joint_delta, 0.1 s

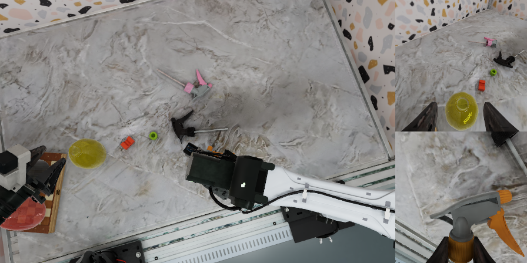R joints 60 89 60 -53 3 20, 153 -53 82, 12 11 -99, 64 -76 0, 28. L joints 32 73 48 -42 60 63, 291 312 187, 62 -64 -44, -71 -70 1, 53. Camera 155 0 764, 17 -4 -98, -27 -96 0

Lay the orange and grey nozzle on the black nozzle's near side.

R520579544537507528493
